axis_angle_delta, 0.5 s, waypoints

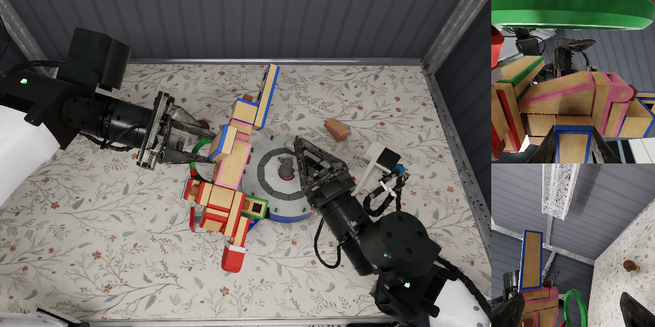R 264 -101 269, 89 46 9, 23 -27 -94, 93. L 247 43 316, -17 -95 -28, 89 -27 37, 31. Camera 3 4 709, 49 -2 -87, -1 -100 2

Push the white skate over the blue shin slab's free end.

right position: -0.8 -1.5 -2.0; rotation: -0.99 0.03 -0.17 12.4; gripper: 9.3
left position: -5.1 0.6 -2.0; rotation: -0.30 -0.91 -0.29 10.7; gripper: 0.0
